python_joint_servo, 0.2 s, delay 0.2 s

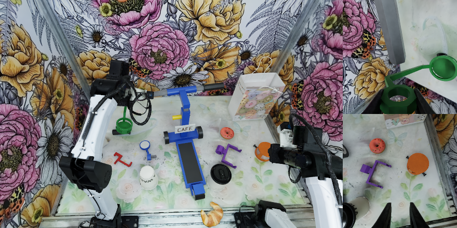R joints -12 48 64 -71 -1 -2, 203 -344 238, 57 -10 -82, -17 -98 -1, 26. L joints -10 104 121 -66 -6 87, 454 241 320, 66 -1 -75, -74 8 -66, 43. Camera -109 72 860, 64 -2 -77, -3 -100 0
right.servo_j([-0.212, 0.845, 1.119, -1.232, -0.019, -0.028])
right.gripper.move(0.026)
left.servo_j([-0.179, 1.809, 2.118, -1.157, -0.111, 1.512])
left.gripper.move(0.043)

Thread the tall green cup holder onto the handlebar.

right.gripper.move(0.027)
left.servo_j([-0.211, 1.849, 2.097, -1.112, -0.164, 1.552])
left.gripper.move(0.030)
